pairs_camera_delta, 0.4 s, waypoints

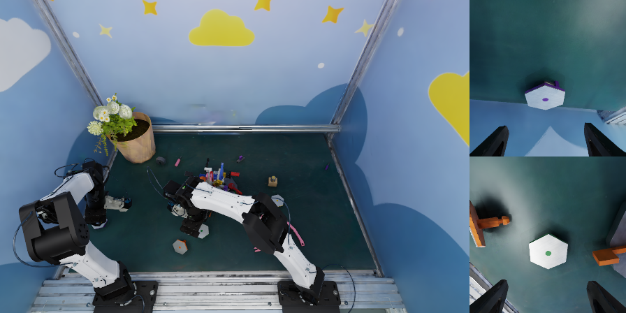R -132 256 836, 0 64 77, 38 -71 59, 78. L -531 227 868, -34 67 66, 27 74 -61, 78. Camera 889, 0 -63 -77

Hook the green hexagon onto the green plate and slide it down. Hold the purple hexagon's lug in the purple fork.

R: position x=-2 y=+23 z=+30 rotation rx=+0.6 ry=-0.9 rz=+0.7 grip=+1 | L: position x=-14 y=+23 z=+27 rotation rx=+1.6 ry=-1.6 rz=+1.2 grip=+1
